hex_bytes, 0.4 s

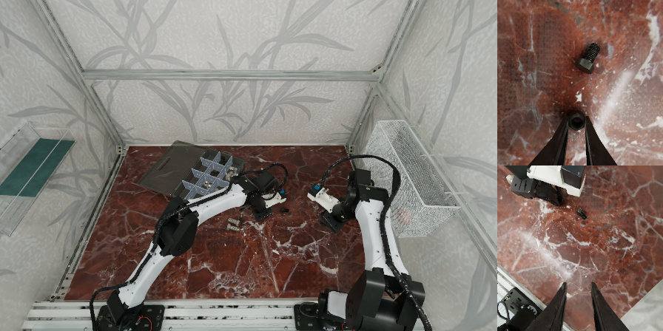R 248 734 377, -27 93 27, 72 1 70, 31. L 64 870 470, 32 94 14, 41 -1 -91, 20. Camera 888, 0 77 64, 100 0 0

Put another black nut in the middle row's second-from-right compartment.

800800800800800800AB087B7235DB89289378BFFF
